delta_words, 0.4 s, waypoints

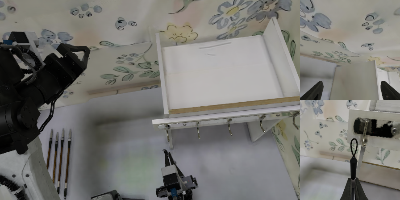R -28 615 104, -24 4 97, 97 -9 25, 6. L -233 426 300, 27 51 82, 75 -65 15, 88. Camera 881, -12 91 41, 99 13 0

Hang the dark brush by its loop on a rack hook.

R right 3 up 2 tipleft 4 close 6 L right 0 tipaway 0 open 1
